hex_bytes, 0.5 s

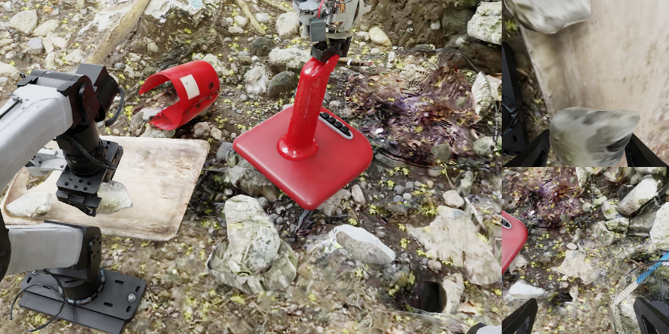R 419 486 440, 12 88 46, 96 1 -27, 95. L -261 703 491, -5 100 3, 21 -2 98, 71. Camera 779, 0 79 62, 100 0 0

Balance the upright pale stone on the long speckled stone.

80080080080080080000049580B5CC801794B534F5
